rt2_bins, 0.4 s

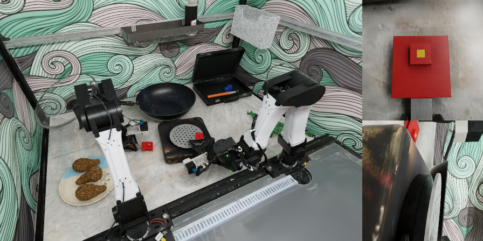R 187 24 78, 90 38 -23, 22 8 97, 26. L 339 222 16, -14 -45 -88, -95 30 0, 22. Camera -291 292 665, 70 -32 -64, -42 -91 -1

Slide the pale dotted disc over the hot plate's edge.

0 136 130 125 127 129 127 183 128 128 128 128 128 128 255
